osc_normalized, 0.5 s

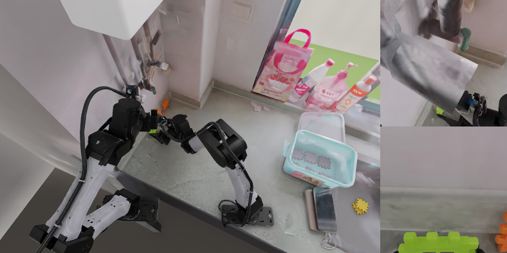R 356 174 34, 36 86 -37, 92 -39 0, 54. L 277 177 302, 84 0 -55, 0 -100 0, 92. Camera -139 -15 928, 50 2 -86, 4 -100 0

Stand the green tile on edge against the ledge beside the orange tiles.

[0.004, 0.001, 0.004, 0.000, 0.000, 0.000, 0.05, 0.000, 0.000, 0.000, 0.000, 0.000, 0.000, -1.00]
